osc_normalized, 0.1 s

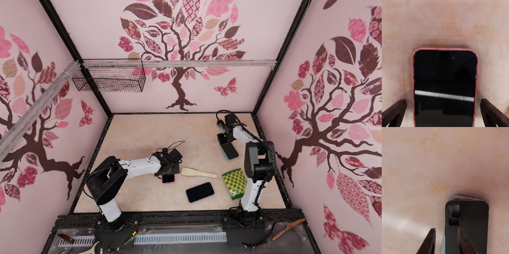R 432 -262 71, 34 12 -93, 33 -94 0, 25. L 267 84 16, 34 5 -94, 11 -99 -1, 92. Camera -127 -41 893, 64 -2 -77, -3 -100 0

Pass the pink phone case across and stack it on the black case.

[0.000, 0.000, 0.000, 0.000, 0.000, 0.000, 0.45, 0.000, 0.000, 0.000, 0.000, 0.000, 0.000, -1.00]
